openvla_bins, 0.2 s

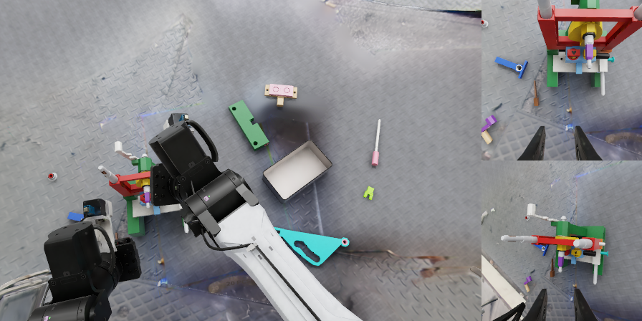R -140 35 619, -52 -4 85, 85 -3 52, 28. L -234 165 642, -9 -15 98, 98 -16 6, 31. Camera 875, 0 -36 -93

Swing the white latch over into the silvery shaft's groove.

116 117 129 125 128 127 73 128 128 128 128 128 128 88
